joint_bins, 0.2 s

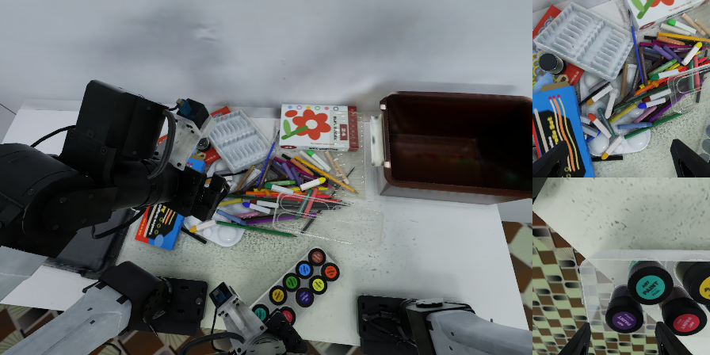R joints 101 89 52 -48 0 56, -52 22 53, -2 8 -100, 71 -70 -7, 58. L joints -22 52 46 -57 5 -1, 197 144 157, 39 -25 -89, -41 -91 8, 91. Camera 50 2 557, 36 8 -93, 8 -100 -5

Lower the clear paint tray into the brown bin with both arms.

125 119 127 123 128 136 255 125 126 125 130 123 123 255
